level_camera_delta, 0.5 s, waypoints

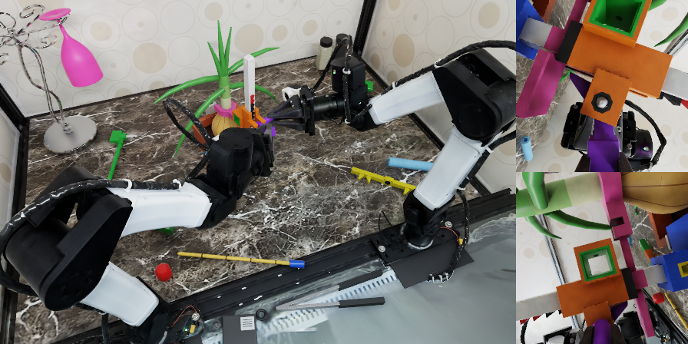R 35 546 596, -98 13 -15, 15 97 -18, 13. L 20 531 533, 39 17 90, -20 -94 27, 19. Camera 730, 0 78 62, 100 0 0

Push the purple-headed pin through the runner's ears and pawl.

R500502505500504500487 L500500500500500500513
